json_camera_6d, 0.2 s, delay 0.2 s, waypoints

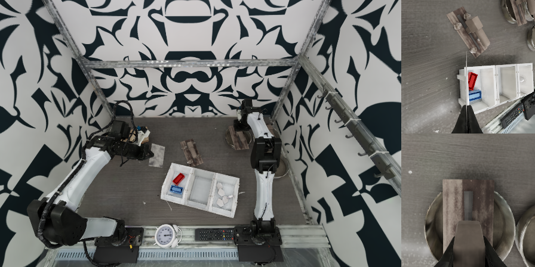R 235 -27 1048, -5 29 96, 99 -8 7, 28. L -227 98 790, 51 26 82, 86 -7 -51, 2. Camera 897, 0 -63 -78
{"right": {"position": [0.235, -0.027, 1.048], "rotation": [-0.097, -0.953, 0.286, 0.994, -0.079, 0.073], "gripper": 0.028}, "left": {"position": [-0.227, 0.098, 0.790], "rotation": [0.074, -0.963, 0.258, 0.859, -0.070, -0.508], "gripper": 0.002}}

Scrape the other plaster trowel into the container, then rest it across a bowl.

{"right": {"position": [0.237, -0.036, 1.042], "rotation": [-0.099, -0.970, 0.220, 0.994, -0.086, 0.065], "gripper": 0.059}, "left": {"position": [-0.228, 0.099, 0.791], "rotation": [0.065, -0.962, 0.264, 0.863, -0.078, -0.499], "gripper": 0.000}}
